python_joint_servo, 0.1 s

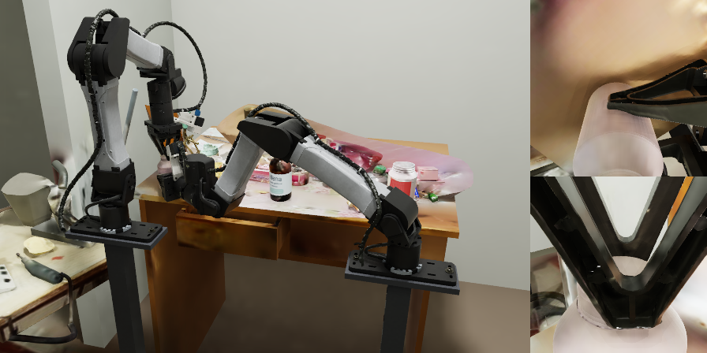R joints 73 154 93 60 23 0, 252 298 38, 64 77 -3, 77 -64 2, 48. L joints -1 88 64 -66 2 39, 259 302 96, 0 -3 -100, -64 -77 3, 28. Camera -869 -266 549, 89 24 -39, 26 -97 0
right.servo_j([1.281, 2.696, 1.618, 1.047, 0.407, -0.008])
right.gripper.move(0.048)
left.servo_j([-0.011, 1.534, 1.120, -1.159, 0.032, 0.675])
left.gripper.move(0.028)

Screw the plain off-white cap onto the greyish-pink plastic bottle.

right.servo_j([1.281, 2.696, 1.619, 1.044, 0.408, -0.006])
right.gripper.move(0.006)
left.servo_j([-0.018, 1.547, 1.127, -1.162, 0.002, 1.230])
left.gripper.move(0.021)
